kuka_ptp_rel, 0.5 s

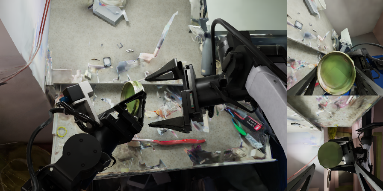R joints 0 109 82 -71 -67 84, 335 -72 173, -5 92 -38, -100 -5 3, 92. L joints -39 89 29 47 -4 -69, 339 -29 151, 81 -56 -21, -5 -41 91, 75. Camera 147 3 718, 34 -10 -93, -3 -100 9

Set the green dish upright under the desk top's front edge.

R: PTP_REL {A1 -3.95, A2 -7.60, A3 -8.52, A4 -5.00, A5 3.88, A6 -24.84}
R: GRIP(86.6)
L: PTP_REL {A1 -0.76, A2 -4.79, A3 0.64, A4 -19.05, A5 -8.82, A6 15.44}
L: GRIP(72.2)
